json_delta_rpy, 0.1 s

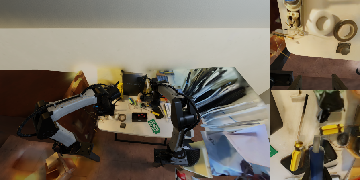R 337 -201 65, 2 0 -100, 100 -6 2, 17. L 191 118 136, 0 0 -100, 9 -100 0, 45. Camera -126 -69 826, 62 3 -79, 8 -100 2

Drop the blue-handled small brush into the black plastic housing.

{"right": {"position": {"x": -8.0, "y": 10.7, "z": -0.1}, "rotation": {"roll": 0.1, "pitch": 0.1, "yaw": 0.9}, "grip": 0.11}, "left": {"grip": 0.49}}
